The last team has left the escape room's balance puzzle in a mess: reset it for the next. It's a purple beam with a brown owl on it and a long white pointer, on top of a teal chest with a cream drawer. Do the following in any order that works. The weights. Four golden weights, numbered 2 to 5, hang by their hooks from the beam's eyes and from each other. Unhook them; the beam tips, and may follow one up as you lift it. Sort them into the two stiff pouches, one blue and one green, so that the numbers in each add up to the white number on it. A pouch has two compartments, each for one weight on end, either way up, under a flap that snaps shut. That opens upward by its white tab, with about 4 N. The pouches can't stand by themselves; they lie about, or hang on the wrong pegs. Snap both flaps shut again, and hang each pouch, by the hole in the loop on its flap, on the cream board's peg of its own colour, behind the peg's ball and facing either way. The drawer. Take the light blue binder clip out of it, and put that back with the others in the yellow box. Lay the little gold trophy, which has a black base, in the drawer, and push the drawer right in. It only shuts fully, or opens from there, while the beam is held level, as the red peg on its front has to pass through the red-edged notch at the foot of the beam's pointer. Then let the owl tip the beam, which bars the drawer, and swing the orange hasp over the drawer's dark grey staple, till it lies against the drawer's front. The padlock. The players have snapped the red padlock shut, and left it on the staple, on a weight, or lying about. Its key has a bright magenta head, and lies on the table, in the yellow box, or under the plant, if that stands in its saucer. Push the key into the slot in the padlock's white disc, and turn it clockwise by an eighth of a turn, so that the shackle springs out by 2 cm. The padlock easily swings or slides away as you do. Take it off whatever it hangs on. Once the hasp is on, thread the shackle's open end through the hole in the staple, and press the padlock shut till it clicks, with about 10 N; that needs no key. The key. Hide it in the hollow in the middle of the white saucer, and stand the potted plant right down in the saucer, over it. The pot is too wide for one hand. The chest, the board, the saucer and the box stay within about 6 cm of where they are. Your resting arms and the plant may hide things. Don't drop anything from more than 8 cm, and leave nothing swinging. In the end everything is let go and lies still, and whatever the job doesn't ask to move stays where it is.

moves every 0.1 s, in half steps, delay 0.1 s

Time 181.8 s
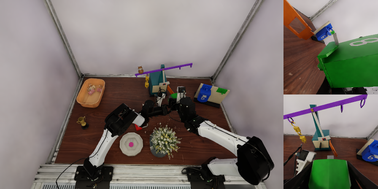C552 R554673386495536593600498506070 L556694380597502526515416449000

R498516484463496500500 L483494558
R496520483461496500500 L482490555
R496524483461496500500 L483490554
R495528485460496499500 L484488552
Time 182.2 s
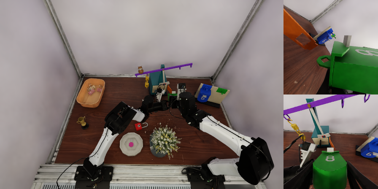C552 R554672386496548588600499506070 L555692387597501526515416448000

R497530481458496498500 L484484552
R497532480460496499500 L483480547
R498532478461496500500 L486478542
R497534475463494500500 L486480535
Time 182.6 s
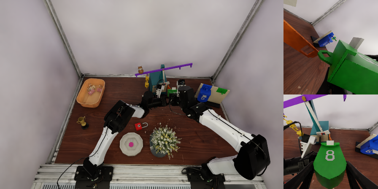C552 R554671386496559581600499505070 L555689393597502526516415449000

R496532477470494499500 L487486527
R495534474472494500500 L488484525
R493534474472494500500 L485480526
R493530475472494500500 L484472530
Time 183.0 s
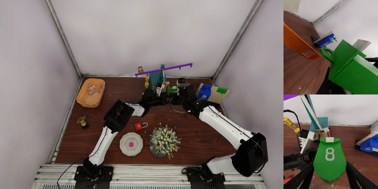C552 R555672386497565576600499505070 L555689395597504525516415451000

R493530475471494502500 L483468532503496497500
R493530475471494502500 L485466533503496497500
R494528476476494501500 L485470526503496497500
R494526476480494501500 L488474519
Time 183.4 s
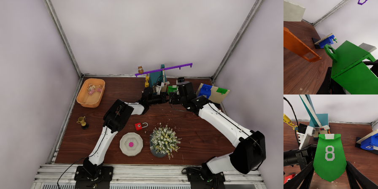C552 R554672386497569572600499505070 L554687397597504526517414451000

R493528475480494501500 L489478517
R492526477482494502500 L489478517505498498500
R494524478484494502500 L489476517506498496500
R493522480487494501500 L489474517506498496500
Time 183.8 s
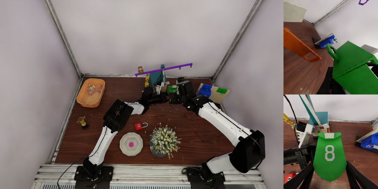C552 R554673385497571570600499505070 L554687398597505526517414452000

R494514487491496501500 L490478513506498496500
R498508495 L496484505
L498490499
L501490498
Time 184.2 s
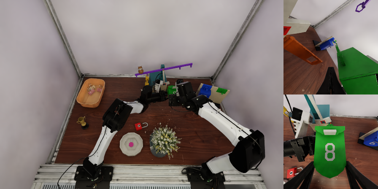C552 R554676383495575566600500508070 L553686400596504527517415451000

R501496503 L501490498
R501496503 L501490498
R501496503 L501492498
R500496504 L501492498
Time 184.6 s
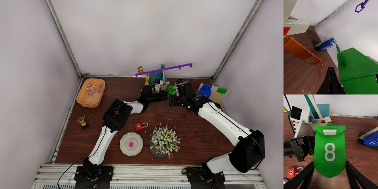C552 R554676382495576565600500508070 L553685400596503527517415450000

R501496503 L501494498
R500496504 L501494498
R501496503 L501496496
R499496504 L501498496
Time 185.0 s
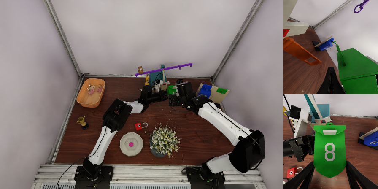C552 R554676382495576565600500508070 L553685400596503527517415450000

R499496504 L501498496
R499496502
R499496504
R499496502
R499496504
R499496502
R499496502
R499498502502500501504
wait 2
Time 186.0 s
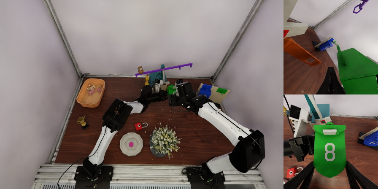C552 R554676382495575565600500508070 L553685400596502527516415449000

hold
hold
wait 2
L491502496
L484502496
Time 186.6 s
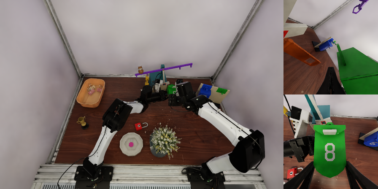C552 R553676383495575566600500508070 L552684400596502527516415449000

L479504494
L484504496
L481506499
L481508499
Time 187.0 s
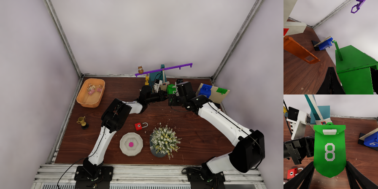C552 R553675383495575566600500508070 L551684399596502527516415449000

L475508499
L477508499
L482508502
L488512504
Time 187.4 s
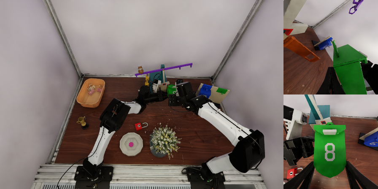C552 R553676383495575566600500508070 L549683398596502527516415449000

L492514503
L492514503
L492514503
L492514503
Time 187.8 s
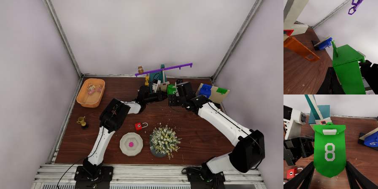C552 R553676383495575566600500508070 L548683398596501527515416449000

L495512502
L497510501
L500508500
L500506500
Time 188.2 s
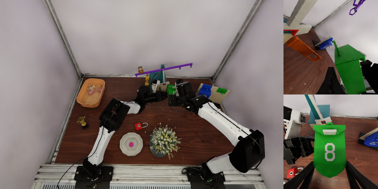C552 R553676383495575566600500508070 L547684398596502527516415449000

L500506500
L500506500
L500506500
L500504500
L502504501
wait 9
L473502493
L445502487
L418498478505500504508
L408470476513500505508
L437446479522502500506
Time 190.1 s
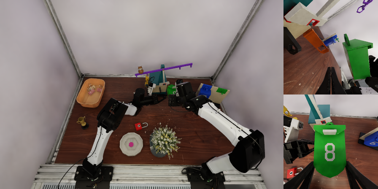C552 R553676383495575566600500508070 L539691397596508528521414454004

R508518486496500500500 L459438477534504507512
R518538471494498500500 L471450476538504517512
R524556456492498499500 L466464471543504528519
R527560455493498501500 L463470474543502532513
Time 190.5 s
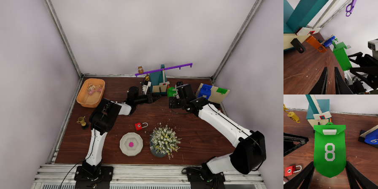C552 R555681379495578563600499508070 L531684394595508530525423442020

R524556460495496502500 L459476479545502533519
R520556465497496501500 L457484479544500535513
R509534482 L468498483530500527507
R507536483499494502500 L468498483528498528513
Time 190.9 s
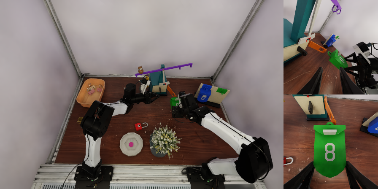C552 R560692370496582557600499509070 L526678391594514531534442426042

R509542482499494502500 L467496485531498530513
R511536483 L469496486525496525506
R513544477498496499500 L467486487529496524513
R511548478498494499500 L463488485532496528513
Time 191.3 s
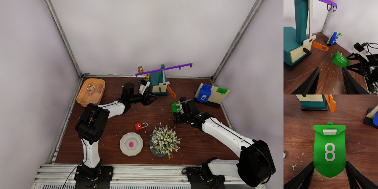C552 R563700365496584554599498510070 L523677389592521534540459418057

R509538484 L468494489525496523507
R506538491 L464490488529496524513
R500534500502496501500 L462490487532496528513
R499534504 L457488483535496531517
